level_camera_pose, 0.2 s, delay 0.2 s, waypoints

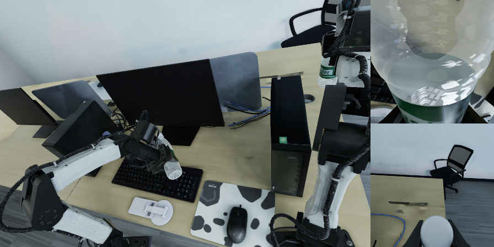R 397 391 658, 25 23 94, 97 -3 -25, 31. L -268 608 433, 34 93 16, 89 -37 25, 57. Camera 710, -23 67 71, 95 32 0
R599598415525523594597497475031 L433652358534593516589463525057

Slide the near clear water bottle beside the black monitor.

R578555405524509597597495477000 L407645369534580549589456510016
